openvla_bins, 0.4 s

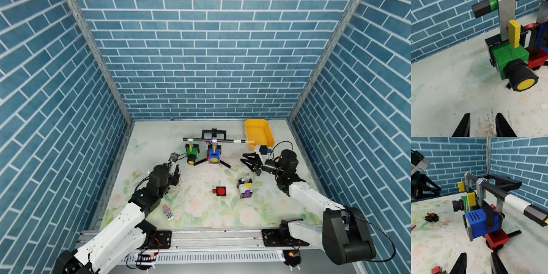R 180 98 785, -90 -27 35, 43 -70 57, 27. L -149 134 799, 18 -40 90, 93 38 -1, 29. Camera 877, 1 -64 -77

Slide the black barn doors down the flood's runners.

128 128 128 128 128 128 74 92 161 136 46 120 187 105
